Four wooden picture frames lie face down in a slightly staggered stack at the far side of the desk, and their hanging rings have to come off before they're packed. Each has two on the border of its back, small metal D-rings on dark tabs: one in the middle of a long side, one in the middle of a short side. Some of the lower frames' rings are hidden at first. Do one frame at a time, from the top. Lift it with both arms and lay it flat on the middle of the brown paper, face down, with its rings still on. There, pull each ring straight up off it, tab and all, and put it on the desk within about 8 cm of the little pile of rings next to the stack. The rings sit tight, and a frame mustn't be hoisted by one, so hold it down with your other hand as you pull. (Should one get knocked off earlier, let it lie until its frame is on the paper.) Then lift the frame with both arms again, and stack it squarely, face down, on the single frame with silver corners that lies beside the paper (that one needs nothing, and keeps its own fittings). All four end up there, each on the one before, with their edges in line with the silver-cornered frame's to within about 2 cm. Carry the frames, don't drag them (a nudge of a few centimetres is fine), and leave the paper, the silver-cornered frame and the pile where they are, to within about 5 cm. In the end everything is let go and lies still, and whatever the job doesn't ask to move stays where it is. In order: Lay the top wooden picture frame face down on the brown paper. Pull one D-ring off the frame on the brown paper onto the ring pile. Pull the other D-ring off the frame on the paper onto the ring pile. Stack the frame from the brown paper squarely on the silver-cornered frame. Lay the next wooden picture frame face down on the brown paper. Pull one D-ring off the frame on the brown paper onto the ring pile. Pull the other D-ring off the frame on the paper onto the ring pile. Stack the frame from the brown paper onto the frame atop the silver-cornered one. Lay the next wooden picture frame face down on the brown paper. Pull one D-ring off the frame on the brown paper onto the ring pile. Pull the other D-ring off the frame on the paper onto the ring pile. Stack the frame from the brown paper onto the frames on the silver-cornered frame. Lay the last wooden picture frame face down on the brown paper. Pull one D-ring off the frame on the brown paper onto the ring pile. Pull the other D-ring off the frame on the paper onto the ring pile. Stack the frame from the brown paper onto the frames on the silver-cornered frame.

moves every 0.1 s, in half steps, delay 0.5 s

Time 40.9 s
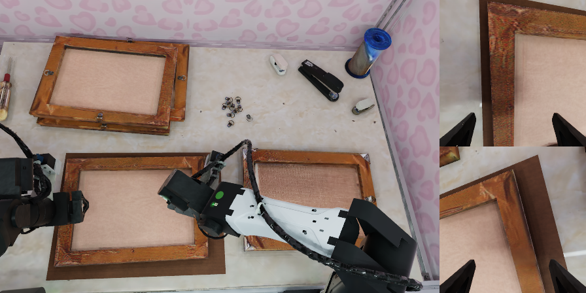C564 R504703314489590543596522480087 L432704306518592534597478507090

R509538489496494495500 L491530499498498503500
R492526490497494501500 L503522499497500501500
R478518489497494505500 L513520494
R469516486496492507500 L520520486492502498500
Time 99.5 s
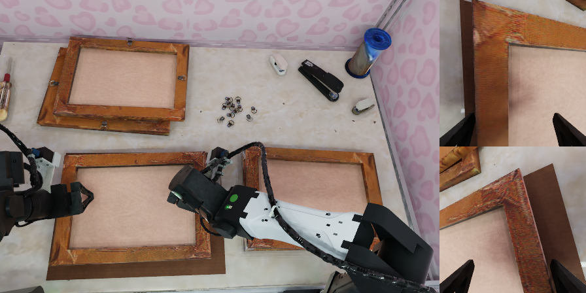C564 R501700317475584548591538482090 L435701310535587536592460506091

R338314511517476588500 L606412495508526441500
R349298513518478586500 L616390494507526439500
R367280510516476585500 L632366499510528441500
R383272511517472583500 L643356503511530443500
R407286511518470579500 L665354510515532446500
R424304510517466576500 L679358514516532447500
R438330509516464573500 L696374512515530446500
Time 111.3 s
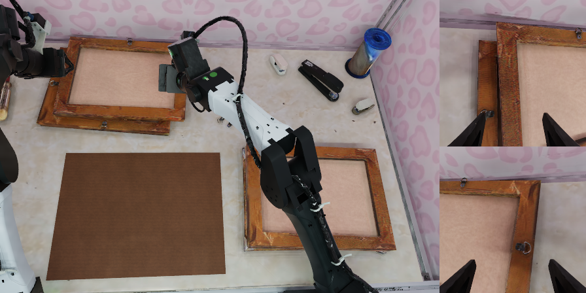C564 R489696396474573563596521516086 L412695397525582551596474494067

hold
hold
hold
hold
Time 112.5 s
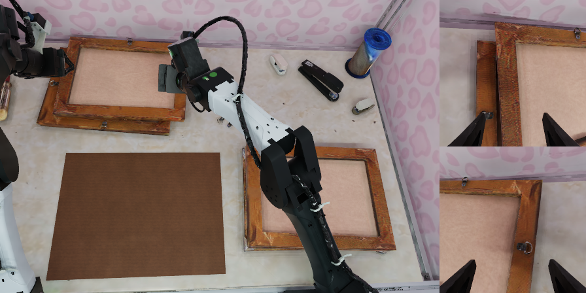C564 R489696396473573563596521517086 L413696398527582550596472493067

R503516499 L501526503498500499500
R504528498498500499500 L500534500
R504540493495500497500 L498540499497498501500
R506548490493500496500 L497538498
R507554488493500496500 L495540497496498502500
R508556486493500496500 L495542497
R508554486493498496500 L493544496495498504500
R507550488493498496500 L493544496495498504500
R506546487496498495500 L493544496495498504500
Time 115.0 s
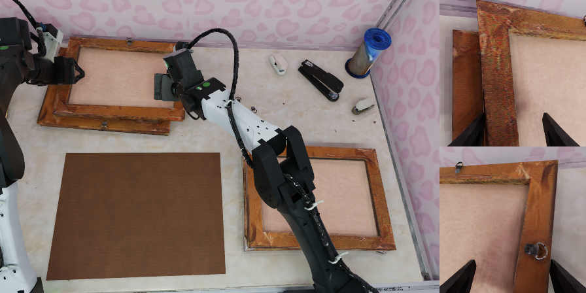C564 R485705395471572563596523518086 L417705399532581550594468490067

R347442416495450551500 L652502455479530450500
R348444414497450547500 L652504455480530452500
R348444414497448547500 L652504455480530452500
R348444414497448547500 L652504455482530454500
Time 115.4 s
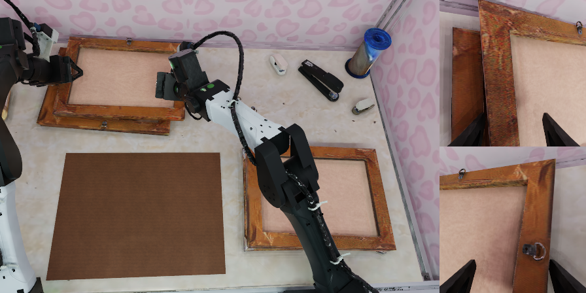C564 R485704396465570563593532517086 L416704399540578549591459491067

R348444414497448547500 L652504455482530454500
R347444413498448546500 L652504455482530454500
R347444413498450546500 L652504455482530454500
R347444413498450546500 L652504455482530454500
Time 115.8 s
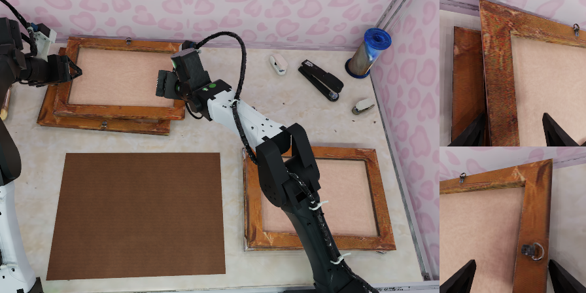C564 R485704397464569563593534515086 L416704399541577549590457492067

R346420415501448548500 L653486457484532453500
R346396418505448550500 L652468462487532452500
R345372419506448551500 L653452465491534453500
R341348422511448551500 L654434467493534454500
R342324425514448553500 L655416473499534452500
R341302426519448554500 L655402480505536454500
R341276431522448556500 L655390487509536454500
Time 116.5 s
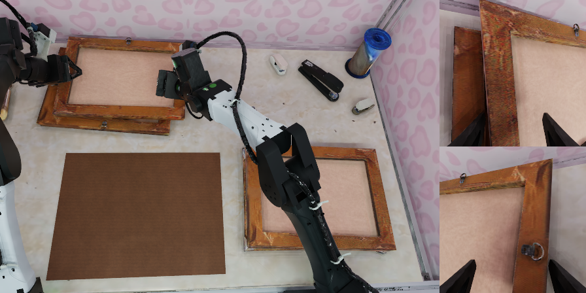C564 R485704397463569563592535515086 L416704399541577549590457492067

R339252437527450559500 L655374492514536454500
R338230443533450560500 L656366494515538456500
R338214448540452562500 L657362493518538455500
R340232444540452562500 L659378489515540456500
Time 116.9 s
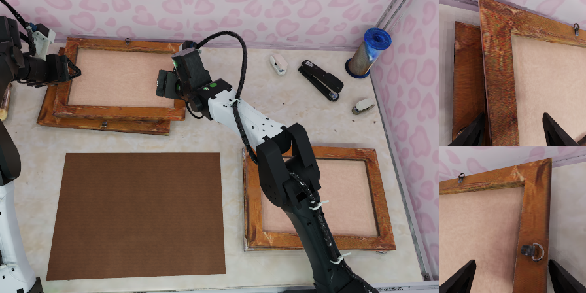C564 R485704396463570561592536515086 L416703398542578547589456494067

R342254441538452561500 L661402481511540455500
R345276436534452559500 L664412476508540453500
R345282436536450557500 L664418476508540453500
R345280436536450557500 L664418476509540454500
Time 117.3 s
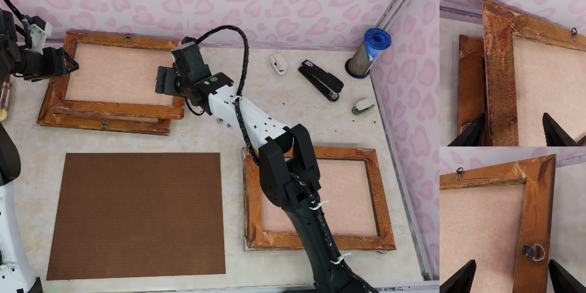C564 R485699396462571559592536515086 L416696400541577549590456493067

R345280436536452557500 L665416479509540454500
R345280436536452557500 L666418477509540454500
R345280436536452557500 L665416479509540454500
R345280436536452557500 L665416479509540454500
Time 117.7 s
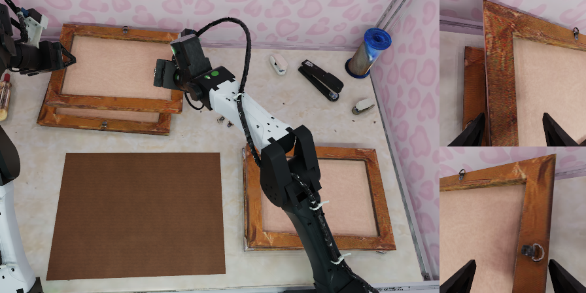C564 R484695397461570560591537516086 L415693401541576551590457493067

R349270422534452559500 L667416464510540452500
R354260409535454561500 L668414448510540450500
R363264383535454561500 L668412417510538450500
R363270367537454562500 L661390406517536454500
R364284358539454563500 L654370402526534457500
R366302355539456563500 L645360406532532459500
R368320351537458562500 L643364404535532458500
R372334349534458563500 L642376402533534457500
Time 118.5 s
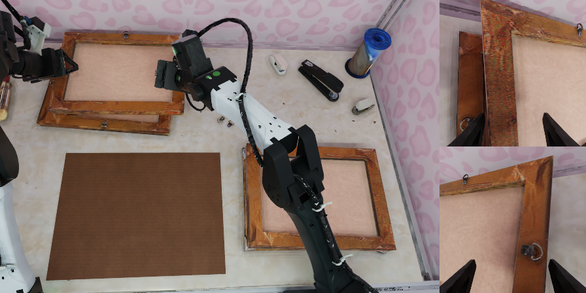C564 R485693394462571559592537515086 L416699396543578546589454495067

R375340348532458562500 L643386400532534456500
R378342350530458563500 L643392397530534455500
R379342349530458563500 L642394395529534457500
R379340349528458566500 L638396392527536456500
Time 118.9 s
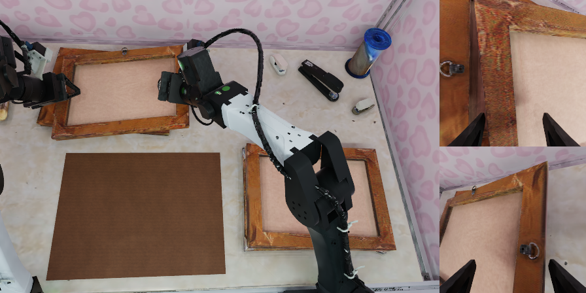C564 R488686380459568560590539517086 L420700378544579543588452498067

R380342347527458568500 L637402391527536456500
R380342347525458570500 L633410389525536455500
R380344347524458571500 L633418382524536454500
R382344348523458573500 L633424378522536453500
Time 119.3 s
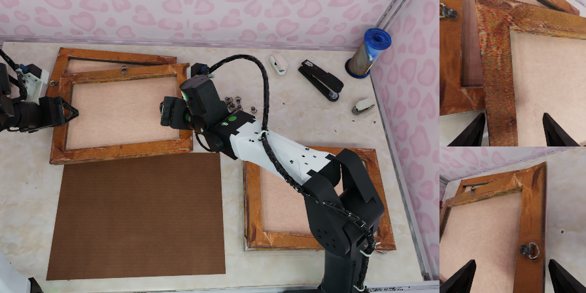C564 R491686363458567561590540518086 L422698361543578545588452499068

R381344350521460576500 L633428375519536450500
R382340353519460580500 L631432374517536449500
R382340353516462580500 L629440370515534448500
R382340355514464584500 L627452365511534448500
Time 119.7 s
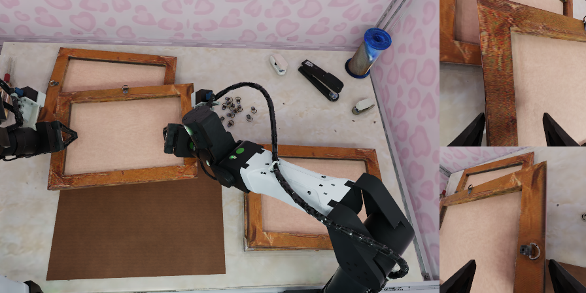C564 R494687347458567561590539519086 L425695344542578547588453499068

R381352364513466586500 L628472367507534446500
R380368370510468588500 L628492372504534444500
R375390393508468587500 L624514393504534444500
R366400416509470590500 L618524415507534443500
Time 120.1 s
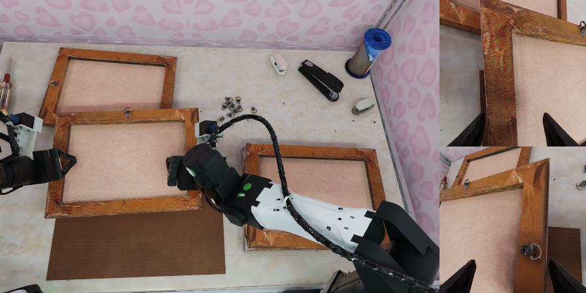C564 R497688329458568561590538519086 L428693328540576551589455499068

R359388447511472593500 L612522440507534443500
R351378468514474595500 L605512459509534442500
R350366476514474595500 L604494468509534442500
R351360479514474593500 L603480469509532442500
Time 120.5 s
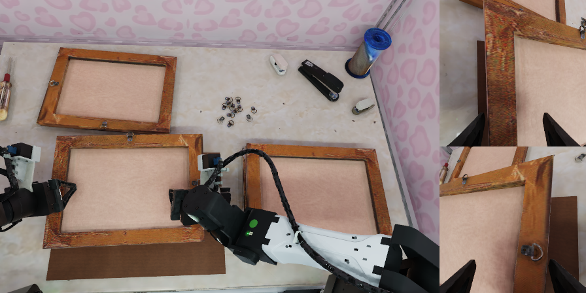C564 R499693312458569560591537520086 L430695312538576553590456499068

R352356477513474590500 L605472466508532441500
R353356476511472589500 L605472463505530442500
R356360475511472586500 L607474460502530443500
R357366473509472585500 L607478455500530442500
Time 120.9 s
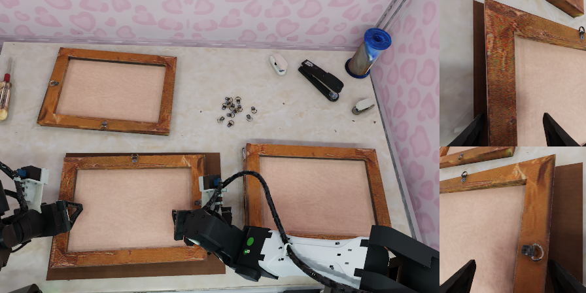C564 R501703306459571557591537520086 L432706306538577551590456501068

R358370472510472583500 L608480454499530441500
R359372470508470582500 L606482453496530441500
R359370470508470582500 L606478453496530441500
R359370470507470581500 L607476451496530441500
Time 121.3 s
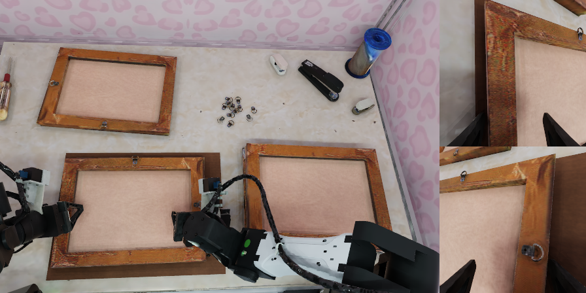C564 R501707306459571557591537519086 L431708306537577552590456500068

R358370467505468580500 L607476451496530441500
R358370467506468579500 L608476449496530441500
R359370466506468579500 L608476449496530441500
R358370467506468579500 L608476449496530441500
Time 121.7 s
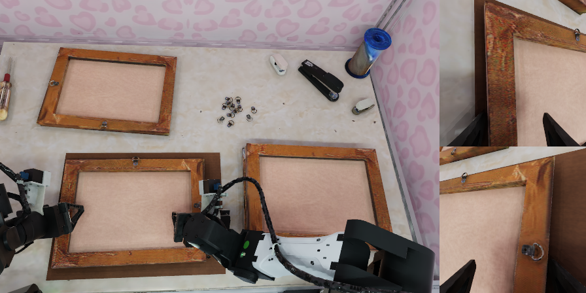C564 R501708306458570558591538519086 L431709306537577552590456500068

R359370466506468579500 L608476449496530441500
R359370466506468579500 L608476449496530441500
R387394473504474563500 L588480460496524453500
R414420480502480546500 L565484470498518466500
R442444488502486532500 L544486482497512477500
R468468495500494516500 L522488490497506489500
R490472496499496509500 L506484494500504493500
R513476498499500502500 L488478500501500498500
R511452497 L492456502
R508432498 L497438498
R505442499499488497495 L522452499494506499487
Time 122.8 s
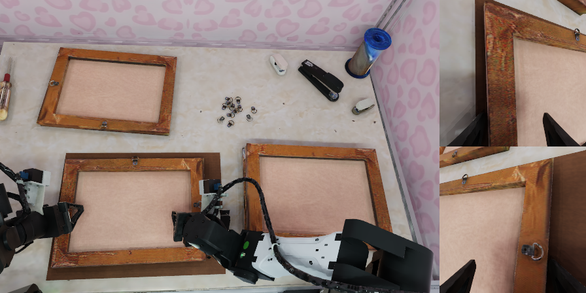C564 R501708306458569559590538519086 L431709306537577552590456500068

R505462499498478492495 L540478496480506497487
R518492497494462475490 L570506501458508496471
R525508494494450464492 L583514506443506498477
R523508493492432455487 L587514518435502503464
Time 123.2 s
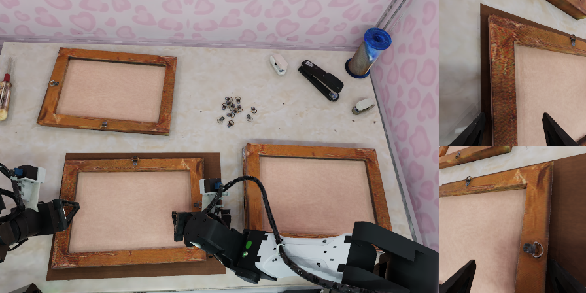C564 R501705306457569558590539519086 L429705307537577552590456501067

R522508487492416448490 L585516522431498505476
R524510484491406445485 L565526509435494507480
R526520476490400440490 L543532496443492509493
R531532468486398435485 L514536478460490508500
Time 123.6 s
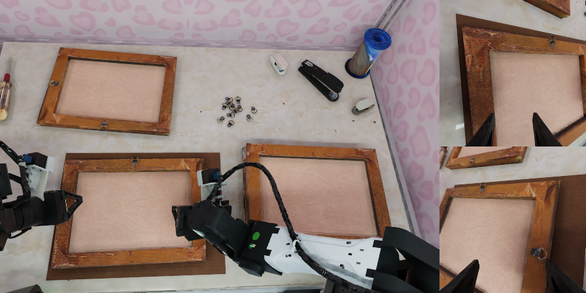C564 R500699307454571553589536528076 L437699310543580542589454497038

R536534464484398434489 L498534473474492508500
R541532464484398434493 L492534474484494507500
R548532464485400432500 L493536477489496507500
R549532462486404435500 L491538476490496508500
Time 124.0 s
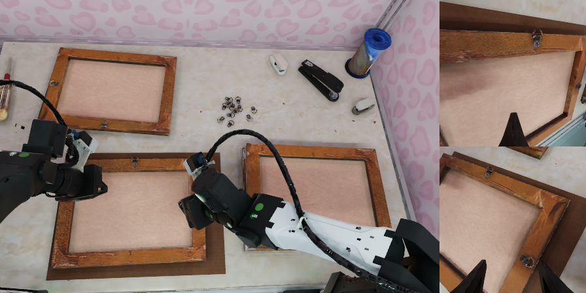C564 R501697311455581537580519557059 L453701317546588513588453503000

R548532459485410437500 L489538472489496510500
R550526460486424442500 L477542460485496517500
R550522465488438451500 L467546450479498522500
R545524464490456463500 L460552438476498528500
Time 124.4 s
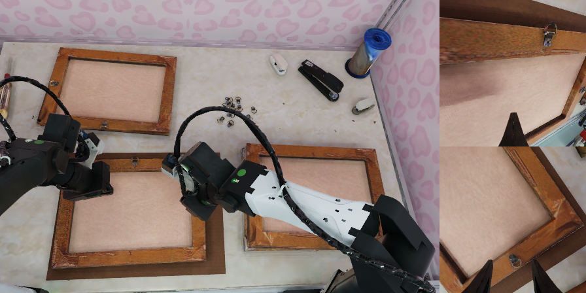C564 R501699313468593517549501587046 L455705317545589504589455510000

R542530469492472474500 L452560429470498533500
R537534474494484480500 L455558428471498532500
R533538476493492484500 L454558430471498532500
R533542473492494483500 L455558432474498531500
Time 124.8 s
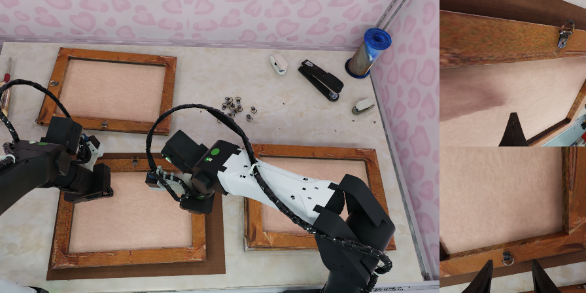C564 R502702313487599505511496599046 L454708316543590503589457512000

R534542471491496485500 L455558432472498530500
R537540471490496482500 L455558432472498530500
R540538466490498482500 L456558431472498530500
R539534467490498482500 L456558431472498530500
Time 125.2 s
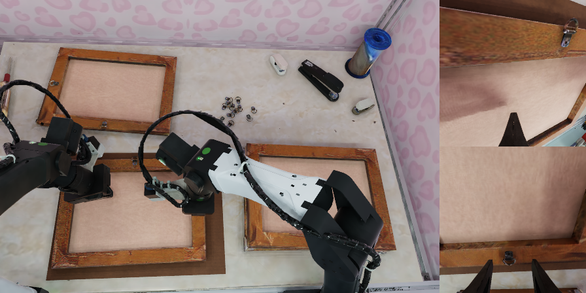C564 R503705312493600503497496600046 L454708316543590503589457512000

R539532467490498482500 L456558431472498530500
R539532467490498482500 L456558431472498530500
R539532467490498482500 L456558431472498530500
R539532467490498482500 L456558431472498530500
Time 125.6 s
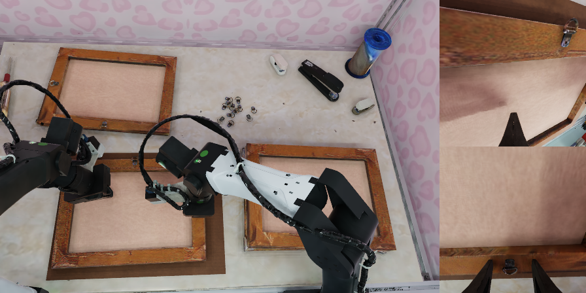C564 R504708312495600503495497600046 L454708316543590503589457512000

R539532467490498482500 L456558431472498530500
R539532467490498482500 L456558431472498530500
R539532467490498482500 L456558431472498530500
R538530469489500484490 L456558431472498530500
R534526471488500485490 L456558431472498530500
R533524476491500485484 L456558431472498530500
R533522480492502486489 L456558431474498531500
R531518484492502486483 L456558431472498530500
R530516486494502487489 L456558431472498530500
R530516486494502487478 L456558431472498530500
R528516484494502487483 L456558431472498530500
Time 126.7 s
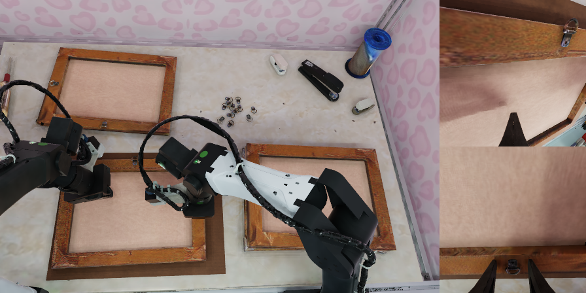C564 R504708311495600501495499600035 L454708316543590503589457512000

R532518482492502486490 L456558431472498530500
R530516481492500486490 L456558431472498530500
R530516481492500486490 L456558431472498530500
R531518479492500486490 L456558431472498530500
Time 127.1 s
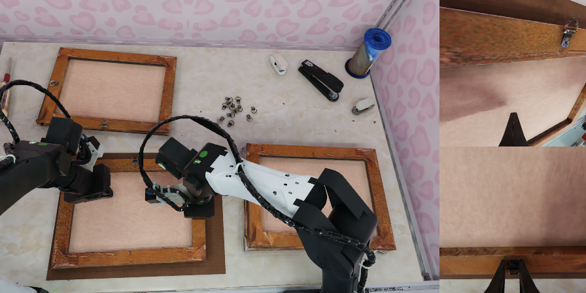C564 R504708310495600501495499600014 L454708316543590503589457512000

R531518479492500486490 L456558431472498530500
R530516481492500486490 L456558431472498530500
R530516481492500486490 L456558431472498530500
R530516481492502486490 L456558431472498530500
R530516481492500486490 L456558431472498530500
R530516481492500486490 L456558431472498530500
R530516481492500486490 L456558431472498530500
R530516481492500486490 L456558431472498530500
R530516481492502486490 L456558431472498530500
R530516481492502486490 L456558431472498530500
R529516483492502486490 L456558431472498530500
R529516483492500486490 L456558431472498530500
R529516483492500486490 L456558431472498530500
R529516483494500487490 L456558431472498530500
R529516483494502487490 L456558431472498530500
R520498491496500491490 L456558431472498530500
R509480501499500495490 L456558431472498530500
R498462508504500498490 L456558431472498530500
R488444516508500502490 L456558431472498530500
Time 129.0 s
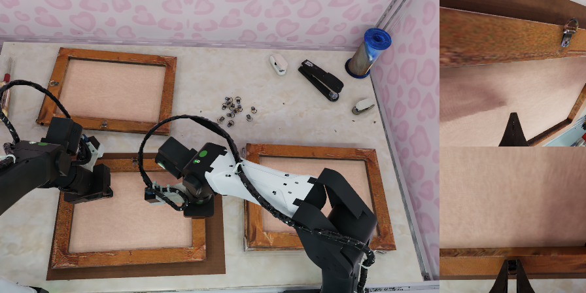C564 R504708311495600501495499600010 L454708316543590503589457512000

R489428514507500504490 L456558431472498530500
R492416516509500505490 L456558431472498530500
R500408512509506505490 L456558431472498530500
R519408495502510501490 L456558431472498530500
R536404522501532503490 L456558431472498530500
R546398551503552507490 L456558431472498530500
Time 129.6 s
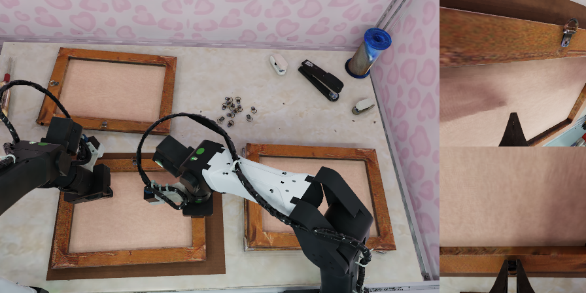C564 R503707311497600500495500600010 L454708316543590503589457512000

R567422597502570508490 L456558431472498530500
R580446622502578508490 L456558431472498530500
R585468634500580507490 L456558431472498530500
R579488635498578508490 L456558431472498530500
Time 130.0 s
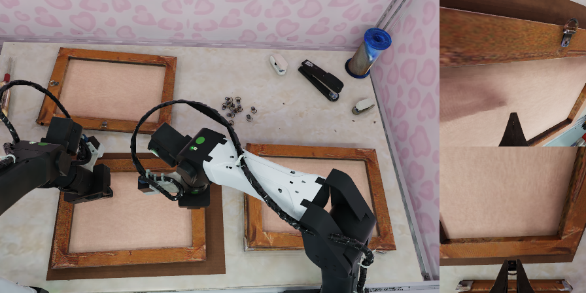C564 R501697314495600503497497600010 L454708316543590503589457512000

R575500635498576508490 L456558431472498530500
R573498634498574511490 L456558431472498530500
R572492635500574512490 L456558431472498530500
R571488637500574512490 L456558431472498530500
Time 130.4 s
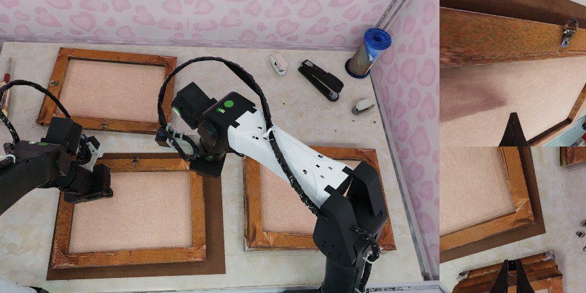C564 R510687332491599509530494595010 L454708316543590503589457512000

R572494640508578517490 L456558431472498530500
R573502638516580519490 L456558431472498530500
R566540611513570517490 L456558431472498530500
R550566603514558516490 L456558431472498530500
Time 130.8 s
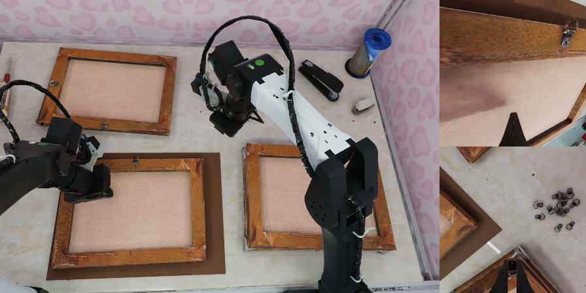C564 R522687357492599514565495576010 L454708316543590503589457512000

R527588568506538509490 L456558431472498530500
R510592546501522505490 L456558431472498530500
R497558528502510504490 L456558431472498530500
R491532523505506503490 L456558431472498530500
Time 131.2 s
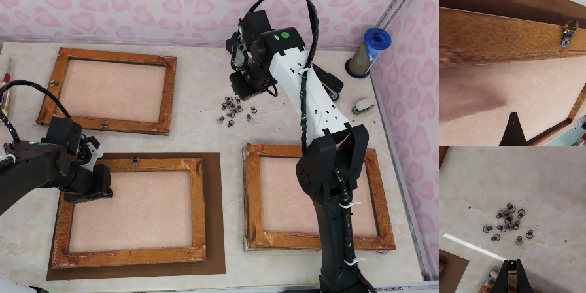C564 R534689382491597523589497546010 L454708316543590503589457512000

R492518516505504503490 L456558431472498530500
R494518513503504502490 L456558431472498530500
R495522509 L456558431472498530500
R496528507 L456558431472498530500
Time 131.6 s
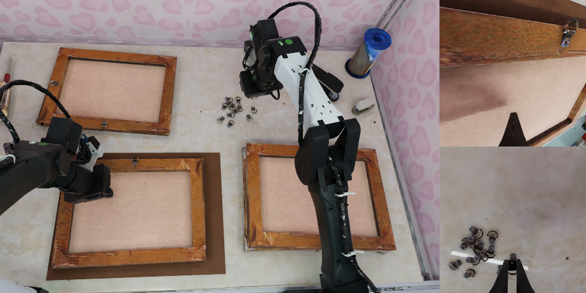C564 R541706391494597523596499528010 L454708316543590503589457512000

R498528503499502502490 L456558431472498530500
R498528499497502501490 L456558431472498530500
R500530493494502499514 L456558431472498530500
R501536487491502499500 L456558431472498530500
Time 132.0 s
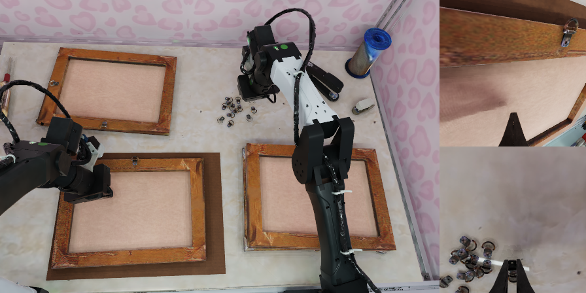C564 R541711392494597523596500527010 L454708316543590503589457512000

R505550477486502496516 L456558431472498530500
R504562467479502496505 L456558431472498530500
R504560467480502497500 L456558431472498530500
R500560465480502497500 L456558431472498530500
